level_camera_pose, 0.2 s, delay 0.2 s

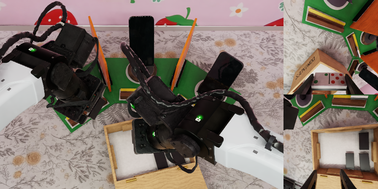R 5 588 256, -33 89 33, 94 28 19, 41. L -120 599 343, 20 95 23, 49 -30 82, 53. Camera 759, 0 85 53, 100 0 0
R501647314467589533594528519041 L470650336520595523549470582053

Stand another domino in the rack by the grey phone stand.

R509663313485596525597509522041 L467656345499594535561473574042
